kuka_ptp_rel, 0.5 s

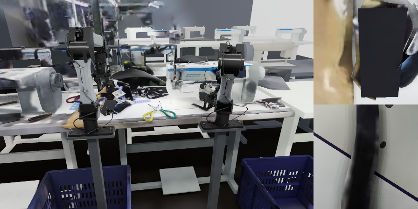R joints -20 57 17 -30 -27 -51, 194 -300 19, 45 32 -84, 58 -82 0, 41. L joints -7 86 72 -73 0 -6, 264 277 138, 5 0 -100, -1 -100 0, 36. Camera -914 86 510, 92 -8 -38, -9 -100 -1

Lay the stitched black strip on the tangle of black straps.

R: PTP_REL {A1 0.22, A2 -0.34, A3 -0.26, A4 0.26, A5 0.01, A6 0.51}
R: GRIP(41.6)
L: GRIP(36.4)
